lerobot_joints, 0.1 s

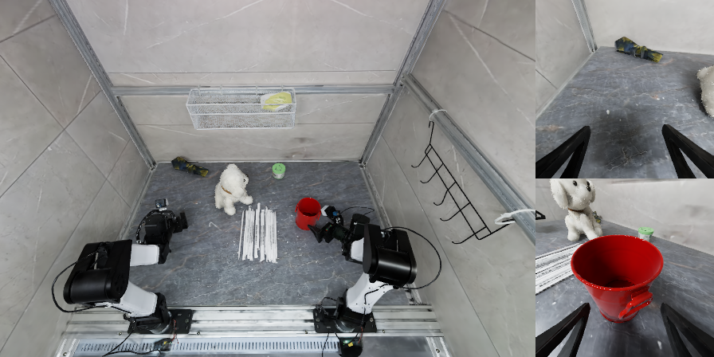R joints -15 98 21 47 -51 -27, 350 -262 64, 71 62 -33, 66 -75 3, 93. L joints 5 88 19 42 -5 -2, 375 352 70, 88 17 -45, 19 -98 0, 94. Camera -122 -55 891, 65 0 -76, 0 -100 -1
{"right_j1.pos": -14.7, "right_j2.pos": 97.8, "right_j3.pos": 20.6, "right_j4.pos": 46.5, "right_j5.pos": -51.5, "right_j6.pos": -26.7, "right_grip.pos": 99, "left_j1.pos": 5.2, "left_j2.pos": 88.1, "left_j3.pos": 19.4, "left_j4.pos": 42.2, "left_j5.pos": -5.1, "left_j6.pos": -2.3, "left_grip.pos": 100}

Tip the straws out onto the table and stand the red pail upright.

{"right_j1.pos": -19.6, "right_j2.pos": 80.2, "right_j3.pos": 26.4, "right_j4.pos": 8.6, "right_j5.pos": -53.5, "right_j6.pos": -40.6, "right_grip.pos": 100, "left_j1.pos": 5.2, "left_j2.pos": 88.1, "left_j3.pos": 19.4, "left_j4.pos": 42.2, "left_j5.pos": -5.1, "left_j6.pos": -2.3, "left_grip.pos": 100}
